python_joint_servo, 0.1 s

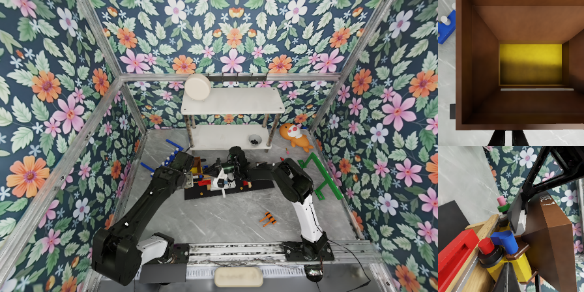R joints 39 128 77 33 -56 -87, 334 142 128, -12 98 -18, 32 21 92, 0. L joints -21 69 57 -55 -11 -26, 268 240 166, 42 6 -90, 12 -99 -1, 9. Camera -125 84 908, 63 -1 -78, -2 -100 0
right.servo_j([0.684, 2.234, 1.337, 0.572, -0.985, -1.511])
right.gripper.move(0.000)
left.servo_j([-0.363, 1.198, 0.989, -0.953, -0.194, -0.446])
left.gripper.move(0.009)

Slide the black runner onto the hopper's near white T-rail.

left.servo_j([-0.392, 1.209, 0.997, -0.946, -0.203, -0.469])
left.gripper.move(0.000)
